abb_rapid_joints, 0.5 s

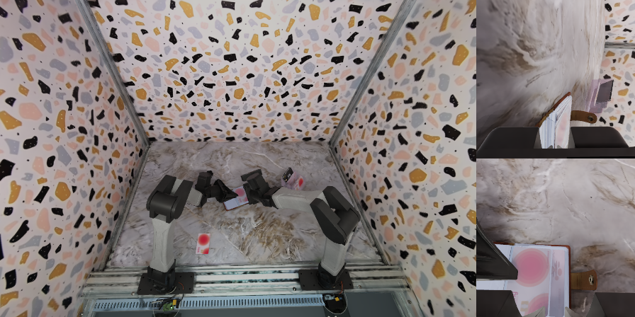R joints 41 108 61 -3 12 12, 351 -39 25, 62 26 -74, 40 -92 1, 23. L joints -18 122 52 34 40 -66, 368 37 19, 39 -80 -45, 21 -40 89, 5. Camera -133 61 883, 66 -4 -75, -3 -100 3
T_ROB_R: MoveAbsJ [40.5,107.6,61.3,-2.7,11.6,12.0], vmax, fine, tool0;
T_ROB_R: g_MoveTo 23.1;
T_ROB_L: MoveAbsJ [-17.8,121.6,51.9,33.6,40.1,-66.1], vmax, fine, tool0;
T_ROB_L: g_MoveTo 5.2;

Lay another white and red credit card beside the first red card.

T_ROB_R: MoveAbsJ [40.3,108.0,61.5,-3.7,10.8,11.9], vmax, fine, tool0;
T_ROB_R: g_MoveTo 24.0;
T_ROB_L: MoveAbsJ [-17.1,125.1,48.2,50.9,44.7,-71.8], vmax, fine, tool0;
T_ROB_L: g_MoveTo 5.3;
